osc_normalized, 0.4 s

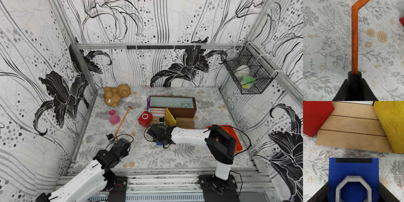R 263 -1 61, 53 1 -85, 2 -100 0, 68. L 165 251 76, 54 3 -84, 39 -89 22, 17. Camera -146 69 908, 64 -1 -77, -2 -100 0

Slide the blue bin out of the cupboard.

[-0.006, -0.007, -0.010, -0.009, 0.009, 0.002, -0.85, 0.000, 0.000, 0.000, 0.000, 0.000, 0.000, 1.00]
